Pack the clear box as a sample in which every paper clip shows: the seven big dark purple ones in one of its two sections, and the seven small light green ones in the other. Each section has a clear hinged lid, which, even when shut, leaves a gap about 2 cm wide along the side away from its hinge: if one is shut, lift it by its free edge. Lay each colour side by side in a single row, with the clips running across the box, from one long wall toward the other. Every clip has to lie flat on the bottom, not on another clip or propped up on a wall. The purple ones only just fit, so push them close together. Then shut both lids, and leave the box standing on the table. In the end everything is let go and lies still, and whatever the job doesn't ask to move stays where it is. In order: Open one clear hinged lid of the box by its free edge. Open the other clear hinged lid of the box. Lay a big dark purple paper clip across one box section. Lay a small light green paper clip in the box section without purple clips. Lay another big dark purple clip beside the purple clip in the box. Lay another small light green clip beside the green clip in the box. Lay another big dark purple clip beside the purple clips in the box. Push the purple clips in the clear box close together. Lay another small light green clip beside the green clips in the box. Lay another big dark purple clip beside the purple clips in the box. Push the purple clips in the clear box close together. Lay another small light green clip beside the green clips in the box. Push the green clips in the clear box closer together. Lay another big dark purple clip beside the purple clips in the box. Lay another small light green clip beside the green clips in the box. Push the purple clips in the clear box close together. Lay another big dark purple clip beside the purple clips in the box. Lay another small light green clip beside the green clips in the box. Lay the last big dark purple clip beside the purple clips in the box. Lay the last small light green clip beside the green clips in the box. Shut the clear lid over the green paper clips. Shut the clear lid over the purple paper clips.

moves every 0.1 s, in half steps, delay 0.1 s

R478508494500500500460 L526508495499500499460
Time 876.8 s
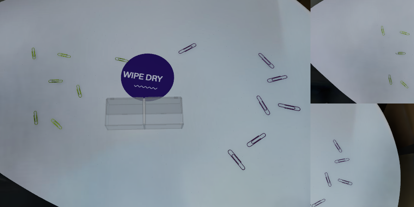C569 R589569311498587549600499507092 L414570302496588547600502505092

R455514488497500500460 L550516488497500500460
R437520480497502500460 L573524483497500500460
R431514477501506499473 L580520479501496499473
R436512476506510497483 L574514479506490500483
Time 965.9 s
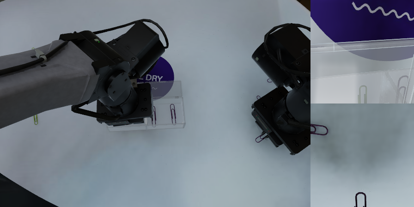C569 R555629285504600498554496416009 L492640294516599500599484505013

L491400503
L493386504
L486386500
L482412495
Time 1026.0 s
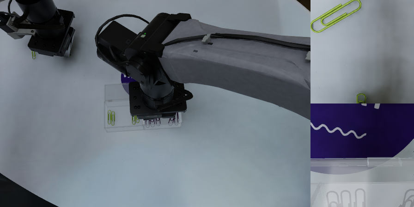C569 R502639298503600502600496508008 L449642336499600499522501598007

R527468508502502479500 L500412494
R538478511505502470500 L499424493
R554488510504502463500 L496442487
R546490508502502468500 L496452484
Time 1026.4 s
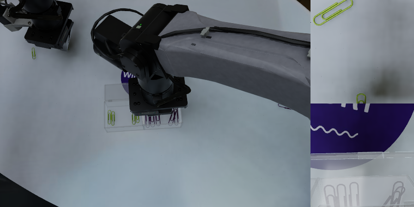C569 R504636299510600502599490509000 L450637337499600499523502597007

R541492508503502477500 L497452489
R535494508505502485500 L499452493
R531500506503502489500 L497452494
R528506504503502489500 L499456496
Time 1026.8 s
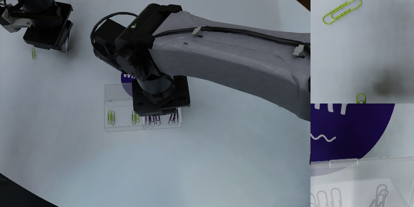C569 R507637300517598502598483509000 L449636336498600497523504597007

R524504505503500492500 L499462496
R520504509504502493500 L499470499
R515508510506502494500 L499478501
R512504513506502494500 L500488503
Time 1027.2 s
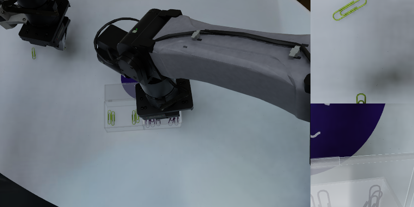C569 R509639298520598501598480509000 L449632335498600497523503597007

R511506514507502496500
R511510514507500496500
R511508514506500494500 L500504503
R511508514506502494500 L500504503
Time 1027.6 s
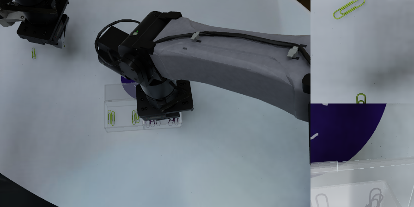C569 R509640298520598501598480509000 L449631335498600498523503597007

R511506514506502494500
R511506514506502494500
R511506514506502494500
R512508513506502494500
R511506512506502494500
R511506512504502496500
R508506509
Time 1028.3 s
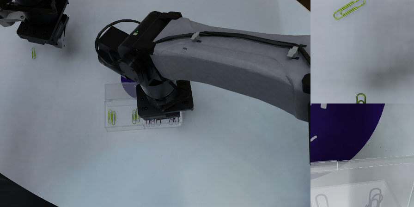C569 R510640299520598502597480509000 L449631336498600498523503597007

R507506507
R504506504
R504506502
R503506500
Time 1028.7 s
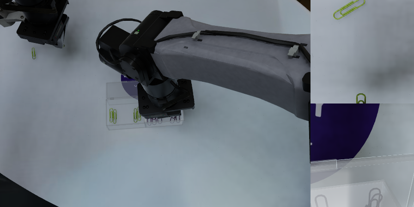C569 R510640300521598504597479509000 L449631336498600498523503597007

R503506500
R503506500
R503506500
R503506500
R503506500
R503506500
R503506500
R503506500
R503492500
R503478500
R508474503
R513470507
R513476507
R511484503
R506484497
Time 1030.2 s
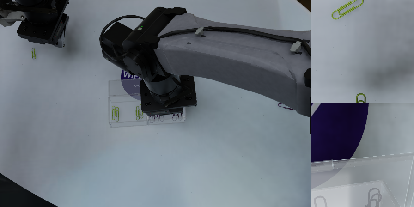C569 R512640302522598504597478507000 L449631336499600498523502597007

R502490493
R500496492
R500496492
R500500492
R500506492
R500506492
R500506492
R500506492
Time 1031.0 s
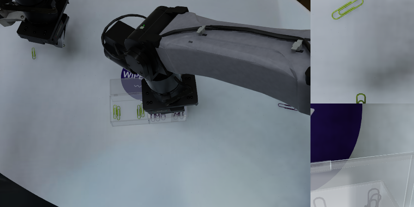C569 R512640302522597504597478506000 L449631336499600498523502597007

R500506492
R500506492
R500506492
R500506492
R499504490
R499504490
R500504492
R500504492
R499506490
R499504490
R499504490
R499490496
R499476499
R499462499
R499446499
R501444499
R502448496496496501500
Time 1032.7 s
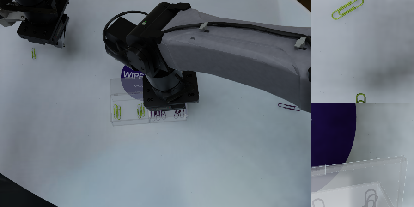C569 R513639304522597505597478505000 L449631336499600498523502597007

R504460490493494501500
R503468489493494501500
R500474486494494503500
R499480484494494503500
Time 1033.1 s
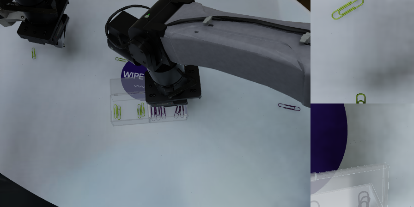C569 R514638305523597505597477504000 L449631336499600498523502597007

R498484483494494503500
R496484484494494503500
R493480487496494504500
R492478488496494504500
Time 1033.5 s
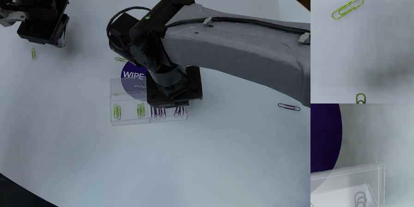C569 R515638305524597505597476505000 L449631336499600498523502597007

R490478487496494504500
R490478487496494504500
R490478487494494506500
R490480487496496504500
R490480487496496504500
R492480488497498506500
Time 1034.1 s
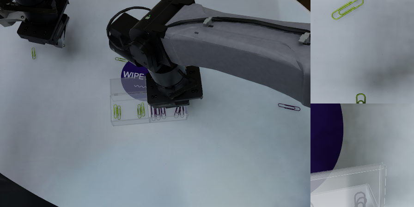C569 R515638305524597505597476506000 L449631336499600498523502597007

R492480491497500506500
R493482496
R494482497
R496486498
